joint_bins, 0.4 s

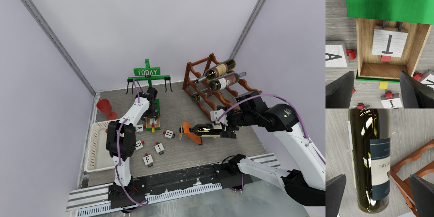R joints 20 61 80 -80 -19 -59, 186 -210 263, 32 47 -82, 95 -18 26, 87. L joints -26 119 100 -60 -7 -23, 374 131 81, 22 2 -98, -3 -100 -3, 59. Camera -27 107 824, 53 -8 -84, -17 -99 -1

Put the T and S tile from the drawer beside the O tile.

128 128 128 128 128 128 254 128 127 127 129 128 128 170
